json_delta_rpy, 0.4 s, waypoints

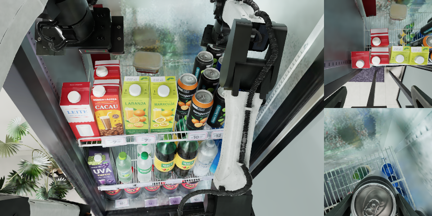R 562 -284 148, 44 -17 -88, -37 -93 0, 65. L 274 101 370, 50 -1 -87, -1 -100 1, 94. Camera -97 17 654, 61 -11 -79, -10 -99 6

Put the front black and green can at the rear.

{"right": {"position": {"x": 0.9, "y": 1.5, "z": -4.8}, "rotation": {"roll": 0.3, "pitch": -0.1, "yaw": 0.3}, "grip": 0.52}, "left": {"position": {"x": -0.1, "y": 0.0, "z": 0.0}, "rotation": {"roll": 0.1, "pitch": 0.0, "yaw": 0.0}}}
